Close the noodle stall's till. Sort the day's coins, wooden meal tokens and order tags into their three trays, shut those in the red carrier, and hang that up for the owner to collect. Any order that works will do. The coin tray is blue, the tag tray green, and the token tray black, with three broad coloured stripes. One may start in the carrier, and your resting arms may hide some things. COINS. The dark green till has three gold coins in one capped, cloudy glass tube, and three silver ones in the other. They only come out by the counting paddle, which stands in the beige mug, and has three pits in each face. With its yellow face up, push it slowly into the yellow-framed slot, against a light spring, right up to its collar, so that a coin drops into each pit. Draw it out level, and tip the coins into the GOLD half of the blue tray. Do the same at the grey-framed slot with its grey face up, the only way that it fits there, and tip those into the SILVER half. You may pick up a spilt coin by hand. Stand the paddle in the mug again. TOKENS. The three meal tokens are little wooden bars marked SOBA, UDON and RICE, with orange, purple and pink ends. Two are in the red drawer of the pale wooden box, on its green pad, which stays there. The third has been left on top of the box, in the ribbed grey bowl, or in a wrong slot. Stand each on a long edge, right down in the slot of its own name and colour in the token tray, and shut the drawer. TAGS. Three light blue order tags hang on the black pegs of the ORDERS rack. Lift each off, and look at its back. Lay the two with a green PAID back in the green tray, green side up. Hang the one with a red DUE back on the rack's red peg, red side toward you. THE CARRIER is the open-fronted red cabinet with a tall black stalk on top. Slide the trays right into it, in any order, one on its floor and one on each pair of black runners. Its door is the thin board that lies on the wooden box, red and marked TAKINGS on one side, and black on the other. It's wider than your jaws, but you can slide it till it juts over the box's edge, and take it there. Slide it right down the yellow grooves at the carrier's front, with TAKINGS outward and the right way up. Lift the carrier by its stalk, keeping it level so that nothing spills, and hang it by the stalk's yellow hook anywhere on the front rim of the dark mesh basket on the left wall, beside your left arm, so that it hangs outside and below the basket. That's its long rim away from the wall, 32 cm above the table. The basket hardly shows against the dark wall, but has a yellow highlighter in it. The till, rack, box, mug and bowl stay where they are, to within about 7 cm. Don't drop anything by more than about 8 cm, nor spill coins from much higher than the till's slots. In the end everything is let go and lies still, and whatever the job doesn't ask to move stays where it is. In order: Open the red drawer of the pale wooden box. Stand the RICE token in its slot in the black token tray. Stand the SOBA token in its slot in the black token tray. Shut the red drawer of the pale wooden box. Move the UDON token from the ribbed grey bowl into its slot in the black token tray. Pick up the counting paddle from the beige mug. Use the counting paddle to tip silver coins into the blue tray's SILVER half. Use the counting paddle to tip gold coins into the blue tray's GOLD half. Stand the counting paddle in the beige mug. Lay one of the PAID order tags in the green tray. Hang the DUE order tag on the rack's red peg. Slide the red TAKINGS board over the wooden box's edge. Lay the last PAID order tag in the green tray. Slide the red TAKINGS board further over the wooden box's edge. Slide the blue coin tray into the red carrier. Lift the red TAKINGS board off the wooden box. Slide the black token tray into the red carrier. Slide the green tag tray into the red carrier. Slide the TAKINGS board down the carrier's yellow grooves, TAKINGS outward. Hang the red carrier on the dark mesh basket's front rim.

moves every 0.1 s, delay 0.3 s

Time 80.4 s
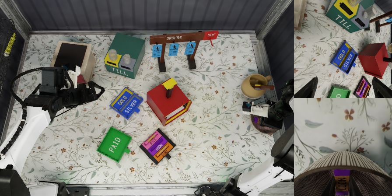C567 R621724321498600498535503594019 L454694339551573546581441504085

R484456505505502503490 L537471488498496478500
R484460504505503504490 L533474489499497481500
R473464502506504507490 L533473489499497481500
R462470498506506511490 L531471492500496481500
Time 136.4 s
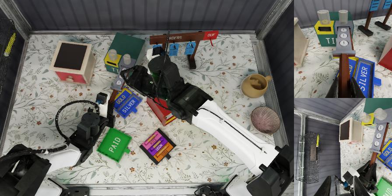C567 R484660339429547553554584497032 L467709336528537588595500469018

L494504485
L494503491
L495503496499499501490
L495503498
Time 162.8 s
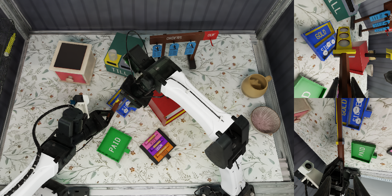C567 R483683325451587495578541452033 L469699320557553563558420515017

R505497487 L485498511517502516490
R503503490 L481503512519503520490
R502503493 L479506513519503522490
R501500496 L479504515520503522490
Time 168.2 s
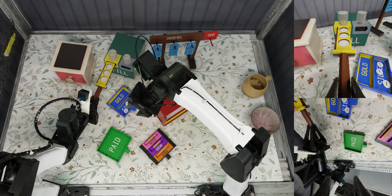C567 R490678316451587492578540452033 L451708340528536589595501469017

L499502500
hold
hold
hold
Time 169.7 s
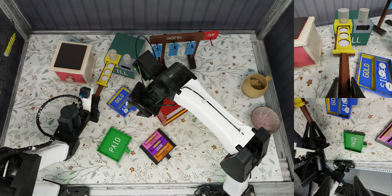C567 R490678316451587492578540452033 L452709342528538588595501470017

L499499502
hold
hold
hold
hold
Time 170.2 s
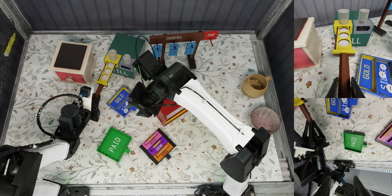C567 R490678316451587492578540452033 L452709343528538588595501470017

hold
hold
hold
hold
hold
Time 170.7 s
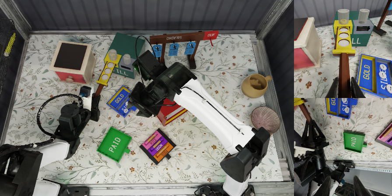C567 R490678316451587492578540452033 L452709343528538588595501469017

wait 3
L503498502
L505498505
L506498508
L507499509
L507499509499500499490
L507500509
L507500510
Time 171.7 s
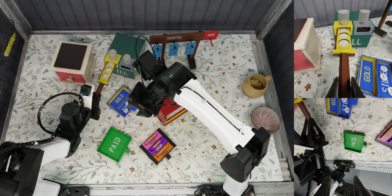C567 R490678316451587492578540452033 L452709344528538588595501469017

L507500510
L507500510
L507500509
L508500509
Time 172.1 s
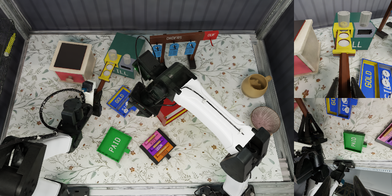C567 R490678316451587492578540452033 L454709348528538588595500469017

L508500510
L508501510
L507501510
L507501509
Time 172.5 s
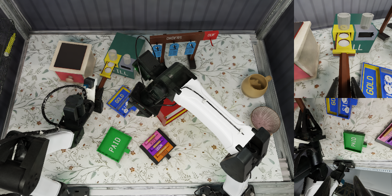C567 R490678316451587492578540452033 L455709352528538588595500469017

L507501509
L508501509
L508501510
L508501510
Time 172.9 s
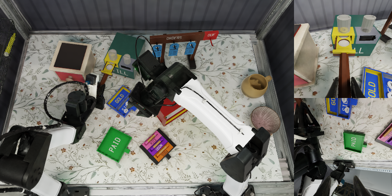C567 R490678316451587492578540452033 L456709356528537588595500469017

L508501509
L508501509
L508502509
L508502509
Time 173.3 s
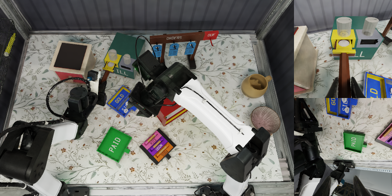C567 R490678316451587492578540452033 L457709359528537588595500469017

L508502509
L508502510
L509501511
L508501510
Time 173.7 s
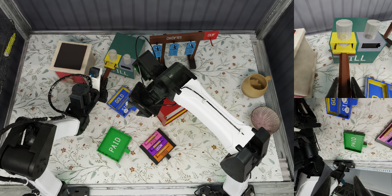C567 R490678316451587492578540452033 L458709363528537588595500469017

L508501508
L506501504
L506501501
L503501502
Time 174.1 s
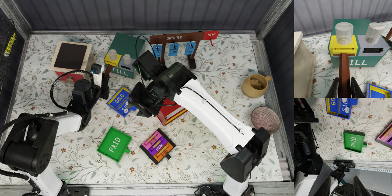C567 R490678316451587492578540452033 L460709366528537588595500469018

L500500503500499501490
L500497495501500500490
L500493487502500499490
L496494479
L491494472
L490495469
L492495470501501500490
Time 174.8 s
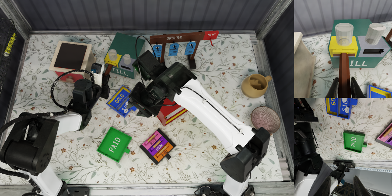C567 R490678316451587492578540452033 L459709366528537588595500469018

L492495471
L492496471
L492496471
L492496471
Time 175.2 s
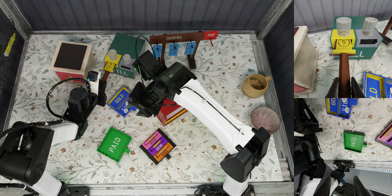C567 R490678316451587492578540452033 L457709357528537588595500470018

L492497471501501501490
L492497471
L493499472
L494501475500501501490
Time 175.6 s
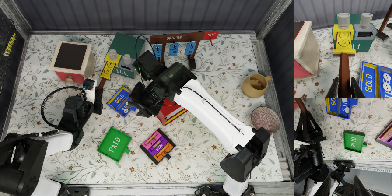C567 R490678316451587492578540452033 L454709349528537588595500470018

L495502479499501502490
L496502484
L496502485
L496504484
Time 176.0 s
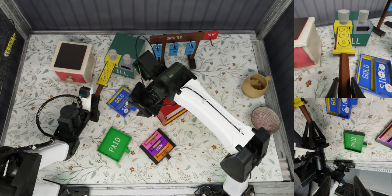C567 R490678316451587492578540452033 L452709342528537588595500470018

L497505483
L498507483498502501490
L499508489498501501490
L500508494
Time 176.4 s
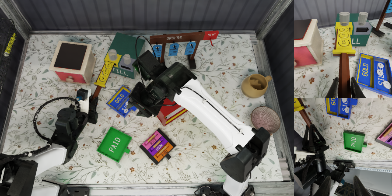C567 R490678316451587492578540452033 L450707340528536589595500470018

L501505497
L501505497
L501504497
L501504497
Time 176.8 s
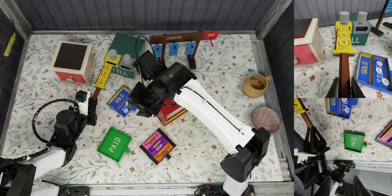C567 R490678316451587492578540452033 L450707338528536589595500470018

L501504497
L501504497
L501504497
L501504497
L501504497
L500504497
L500503497
L499504497
L500503498
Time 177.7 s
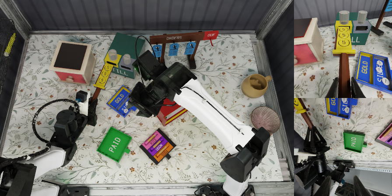C567 R490678316451587492578540452033 L450708338528536589595500470018

hold
hold
hold
L502496500499499497490
L505491500498500494490
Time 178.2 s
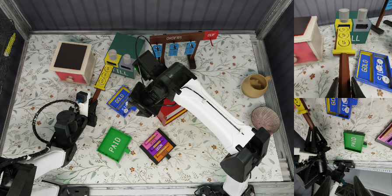C567 R490678316451587492578540452033 L450708337528537588595500470018

L507487496495499489490
L509481493493498484490
L508479491489497480490
L506481489486496477490
L505485486483495476490
